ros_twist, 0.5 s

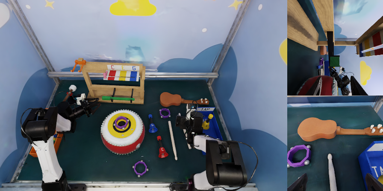R 378 -320 82, 84 -3 -53, -3 -100 1, 95. L 449 201 126, 57 -82 0, 0 0 100, 48. Camera -130 -60 893, 64 -1 -77, 0 -100 1

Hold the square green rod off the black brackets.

right_twist: {linear: {x: 0.000, y: 0.000, z: 0.000}, angular: {x: 0.00, y: 0.00, z: 0.00}}
right_gripper: {position: 0.095}
left_twist: {linear: {x: 0.031, y: -0.038, z: -0.003}, angular: {x: -0.02, y: 0.02, z: 0.03}}
left_gripper: {position: 0.048}
